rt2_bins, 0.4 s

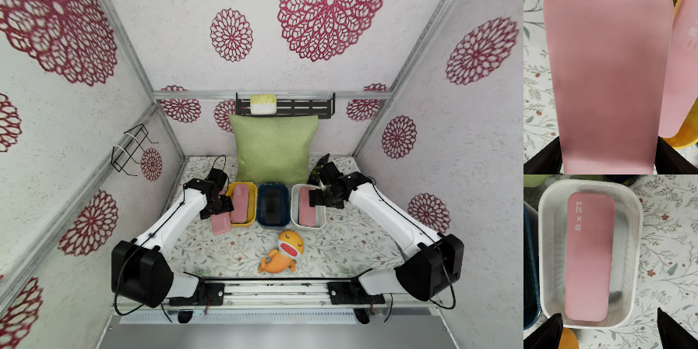R 308 -204 163, 30 -2 -95, -7 -100 0, 85. L 283 241 135, 19 4 -98, 29 -96 2, 76. Camera -56 58 793, 64 -1 -77, -1 -100 0

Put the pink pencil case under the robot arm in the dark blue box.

0 107 68 135 124 129 130 0 151 46 128 128 128 93 150
